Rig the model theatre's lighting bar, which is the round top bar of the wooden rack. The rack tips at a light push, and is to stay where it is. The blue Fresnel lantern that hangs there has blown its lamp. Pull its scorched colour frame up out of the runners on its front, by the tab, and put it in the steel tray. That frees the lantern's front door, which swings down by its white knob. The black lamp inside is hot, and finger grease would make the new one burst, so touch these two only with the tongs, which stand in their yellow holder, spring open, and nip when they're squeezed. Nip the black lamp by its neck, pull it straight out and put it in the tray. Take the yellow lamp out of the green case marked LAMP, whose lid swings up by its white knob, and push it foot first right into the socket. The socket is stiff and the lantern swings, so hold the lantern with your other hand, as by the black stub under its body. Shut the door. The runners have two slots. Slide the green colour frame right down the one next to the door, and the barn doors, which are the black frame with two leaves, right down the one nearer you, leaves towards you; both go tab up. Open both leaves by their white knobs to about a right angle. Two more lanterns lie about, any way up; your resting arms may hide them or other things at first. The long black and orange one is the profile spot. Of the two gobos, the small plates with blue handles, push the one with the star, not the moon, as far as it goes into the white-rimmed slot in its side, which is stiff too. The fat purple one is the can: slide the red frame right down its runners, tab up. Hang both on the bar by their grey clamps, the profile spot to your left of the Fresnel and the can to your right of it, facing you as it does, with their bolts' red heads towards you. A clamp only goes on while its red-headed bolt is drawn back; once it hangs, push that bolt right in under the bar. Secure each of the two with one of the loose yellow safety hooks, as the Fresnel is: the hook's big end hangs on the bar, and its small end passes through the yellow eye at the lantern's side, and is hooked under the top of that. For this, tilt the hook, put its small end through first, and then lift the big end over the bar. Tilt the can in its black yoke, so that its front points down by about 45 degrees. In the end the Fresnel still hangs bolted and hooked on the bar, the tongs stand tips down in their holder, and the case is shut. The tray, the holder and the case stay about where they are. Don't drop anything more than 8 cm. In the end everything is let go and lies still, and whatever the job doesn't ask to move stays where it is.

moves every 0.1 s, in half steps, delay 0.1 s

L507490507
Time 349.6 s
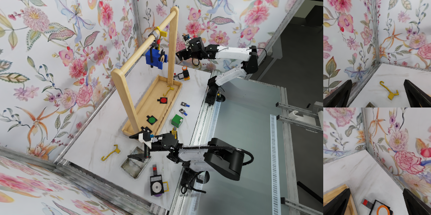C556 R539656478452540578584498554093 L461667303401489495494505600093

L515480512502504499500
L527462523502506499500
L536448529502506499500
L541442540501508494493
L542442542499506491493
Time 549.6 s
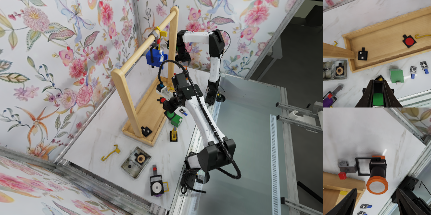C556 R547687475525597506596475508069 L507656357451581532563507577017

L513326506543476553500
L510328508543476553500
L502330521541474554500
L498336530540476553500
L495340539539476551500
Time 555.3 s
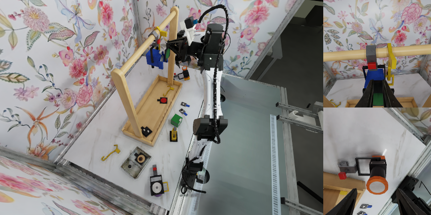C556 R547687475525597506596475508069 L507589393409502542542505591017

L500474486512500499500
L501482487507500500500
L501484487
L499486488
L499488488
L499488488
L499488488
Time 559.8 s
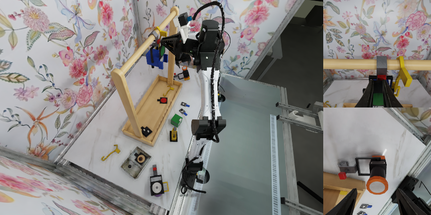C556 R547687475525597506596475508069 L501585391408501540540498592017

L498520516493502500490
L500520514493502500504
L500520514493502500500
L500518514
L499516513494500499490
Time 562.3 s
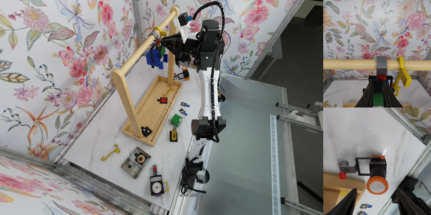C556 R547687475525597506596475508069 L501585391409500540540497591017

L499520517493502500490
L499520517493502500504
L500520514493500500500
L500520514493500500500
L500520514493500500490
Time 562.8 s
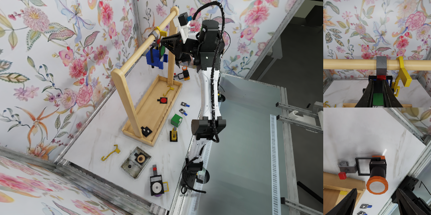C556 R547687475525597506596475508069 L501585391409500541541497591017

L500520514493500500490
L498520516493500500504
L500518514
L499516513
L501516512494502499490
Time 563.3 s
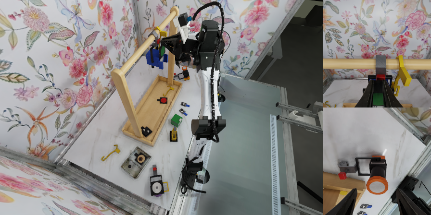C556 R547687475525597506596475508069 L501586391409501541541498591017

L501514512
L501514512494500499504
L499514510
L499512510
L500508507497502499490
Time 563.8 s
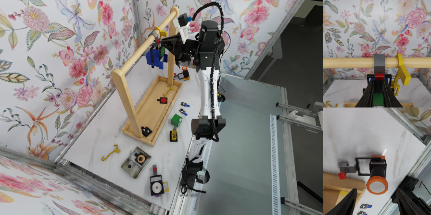C556 R547687475525597506596475508069 L501587392409502541541500591017

L499506506
L499506506500500500504
L501506504
L501506504
L499504503500500500490
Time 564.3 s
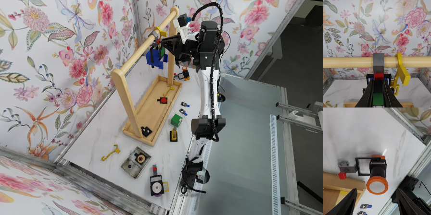C556 R547687475525597506596475508069 L501587393409502541541500591017

hold
L499502503500502500504
hold
hold
L500500500500500500490
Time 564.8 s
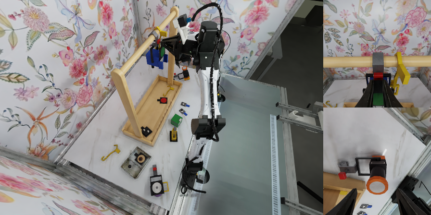C556 R547687475525597506596475508069 L501588393409502541541500591017

hold
L500502500500500500504
L498504501
L498506501
L499506498503502501490
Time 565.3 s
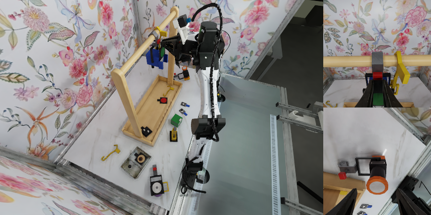C556 R547687475525597506596475508069 L501589393409502541541501591017

L499504496
L502500492504502499504
L502496489
L501502490
L501502490504502499490
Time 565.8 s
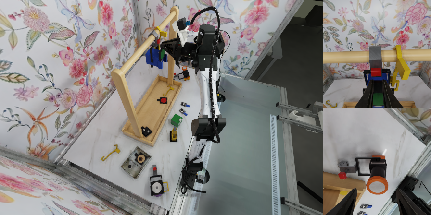C556 R547687475525597506596475508069 L501592394409503541541502591017

L502502492
L502504492504500499504
L502504492
L502508492
L503510493503500501490
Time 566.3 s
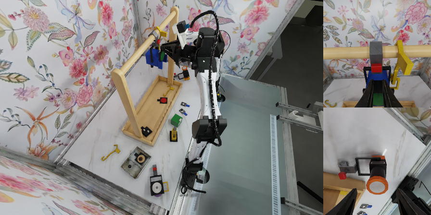C556 R547687475525597506596475508069 L501594394409502541541501591017

L503510493
L504510495503502501504
L504512495
L504512495
L504510495500500500490
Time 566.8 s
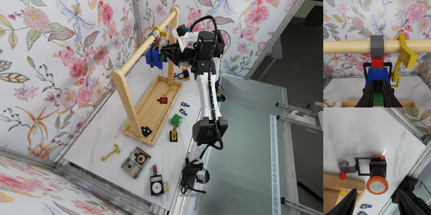C556 R547687475525597506596475508069 L501597393409502541541500591017

L504512495
L505512497498500501504
L505510497
L505504497
L505502497497500499490
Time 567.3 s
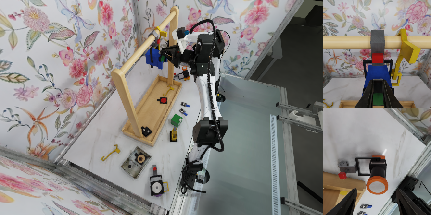C556 R547687475525597506596475508069 L501599393409501541541499591017

L505502497
L505502497497502499504
L505502497
L505502497
L504502495497500499490
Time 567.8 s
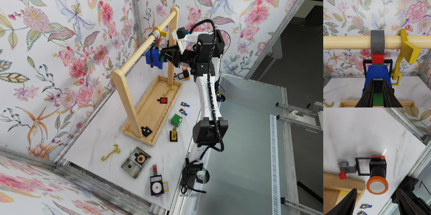C556 R547687475525597506596475508069 L501599393409501541541499591017

L504502495
L504502495497500499504
L504502495
L504502495
L505502497497500499490
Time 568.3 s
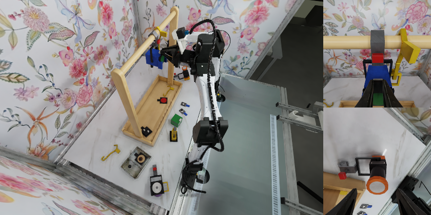C556 R547687475525597506596475508069 L501599393409501541541499591017

L504502495
L502502496497500499504
L502502496
L502502496
L505502497497500499490
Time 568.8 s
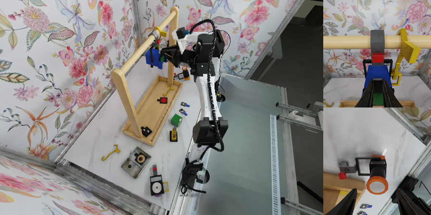C556 R547687475525597506596475508069 L501599393409501541541499591017

L504502495
L504502495497500499504
L502502496
L502502496
L504502495497500499490
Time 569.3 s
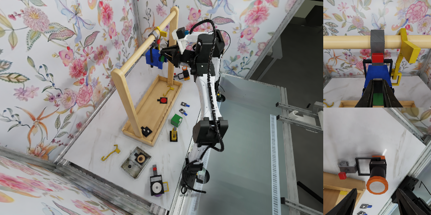C556 R547687475525597506596475508069 L501599393409501541541499591017

L505502497
L505502497497500499504
L502502496497500499518
L502500496497500499518
L502500496497500499511
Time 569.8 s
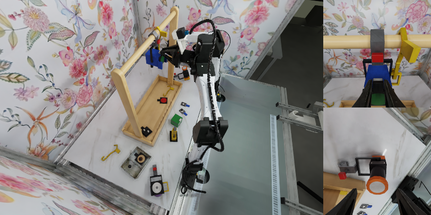C556 R547687475525597506596475508069 L501599393409501541541500591033

L505498497
L505496497
L502496496
L523494487
L543494478
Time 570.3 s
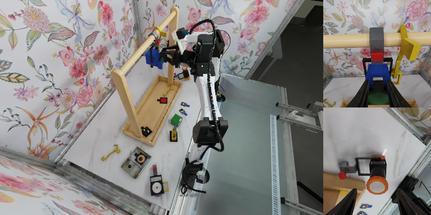C556 R547687475525597506596475508069 L501600393409502541541501591034

L555496468
L561496462
L543508457496498501500
L528520455491498501500
L518546452480498499500
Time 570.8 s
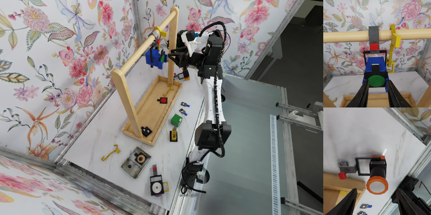C556 R547687475525597506596475508069 L511601389410503543543503590034

L517562450473502499500
L514554457476502499500
L512562456472502497500
L510566457471504496500
L509564463472504494500
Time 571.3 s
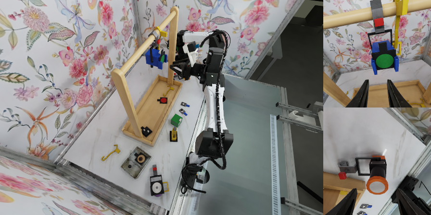C556 R547687475525597506596475508069 L513612381411511544545518588034

L508572461470506491500
L507576460469506489500
L506574462471506488500
L502578460468506485505
L498582461469506482505
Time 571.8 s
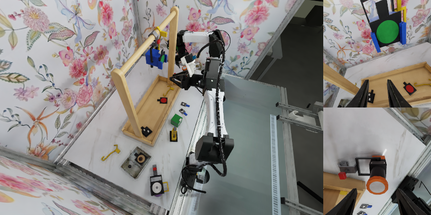C556 R547687475525597506596475508069 L513626375413524543549531581036

L496578462469504482500
L491580461469504479500
L485582460470502477500
L485576460473502477500
L484576462472502476500
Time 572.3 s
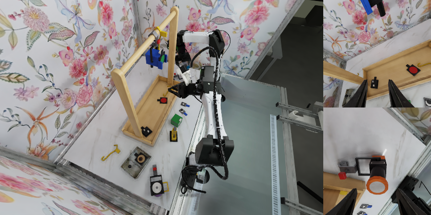C556 R547687475525597506596475508069 L512640369418541540555539574038

L481580465472502473500
L482572469476502475500
L480576470475502473500
L480576470476502471500
L482566473479502473500
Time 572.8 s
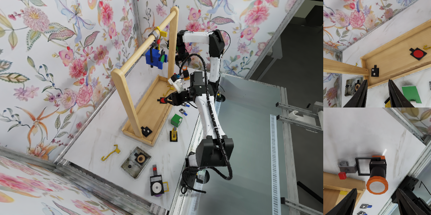C556 R547687475525597506596475508069 L506656363427562530562540568038

L478570474477502470505
L476574478478502467505
L478572481478502471500
L477580484478502467500
L474586486478504464500
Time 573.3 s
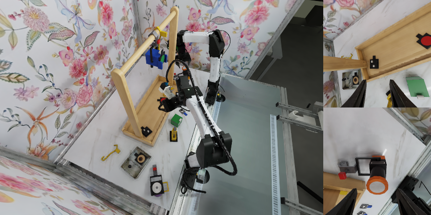C556 R547687475525597506596475508069 L500666358438576522566535566042

L472574487481502467500
L472576490482502466500
L471578493486502464500
L469568494488500467500
L466568496489498466500
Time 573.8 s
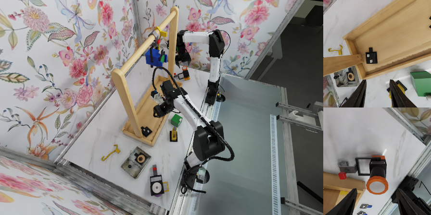C556 R547687475525597506596475508069 L492682354458590509571527565042

L464566500493498464500
L465554504496498469500
L459554503498496468500
L458554506497496466500
L460550505498496468500
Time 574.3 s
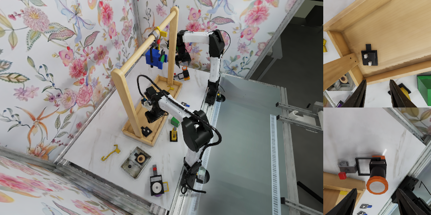C556 R547687475525597506596475508069 L483695353477597504571514569042

L464552500496496469505
L474544498497498471505
L476538499497498473500
L489526498497500481500
L495524496495500482500
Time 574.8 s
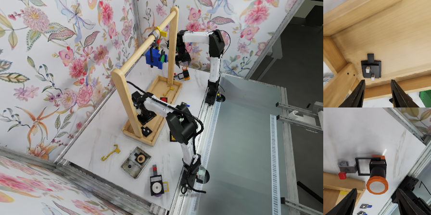C556 R547687475525597506596475508069 L474704354491600503569504572047

L499522496496500483500
L495524496496498483500
L496524493496498486500
L500518493494500487500
L504518495496500491500
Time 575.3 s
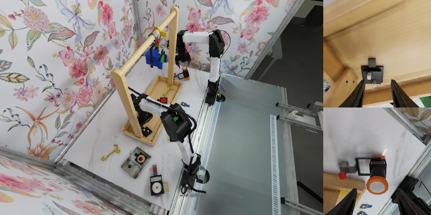C556 R547687475525597506596475508069 L472707354497600502568500573047

L504518495496500493500
L506524494496500493500
L506526494496500493500
L506526491494500492500
L508524490494500492500
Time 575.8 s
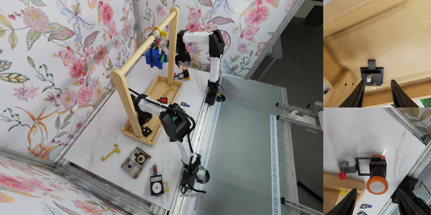C556 R547687475525597506596475508069 L472708354498600503568500573047

L508520490494500492500
L511518491494502492500
L511518491493502493500
L509518489493500493500
L509518489493500493500
L508518490494500494500
L508516490494500494500
L509516489494500494500
L509516489493500493500
L509516489493500493500
L509516489493500493500
L509516492494500494500
L509516492494500494500
L508516490494500494500
L509516489493500493500
L509516489493500493500
L509516489493500493500
L509516492494500494500
L509516492494500494500
L509512492494500494500
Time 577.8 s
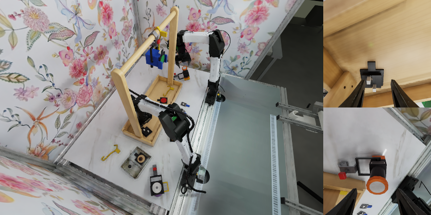C556 R547687475525597506596475508069 L472709354498600502568499573047

L507510493494500494500
L507510493496500493500
L507510493497500495500
L507508493497500495500
L507506493
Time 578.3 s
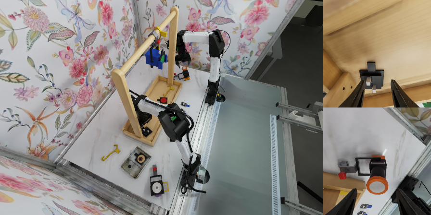C556 R547687475525597506596475508069 L472710354499600502568499573047

L499516496
L493526497
L488534501
L486534504
L487524506
L487516509
L487514509
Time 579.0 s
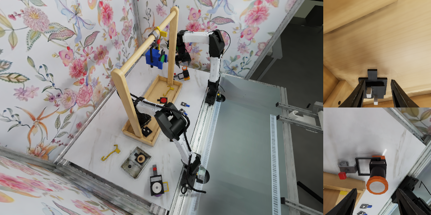C556 R547687475525597506596475508069 L470716354501600500568499573047

L489512505
L492514503
L494514502
L497516502
L500520500
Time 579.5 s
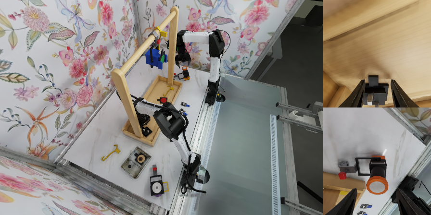C556 R547687475525597506596475508069 L469718355500600501568499573047

L502516499
L503514498
L506512494
L506512494
L507512493
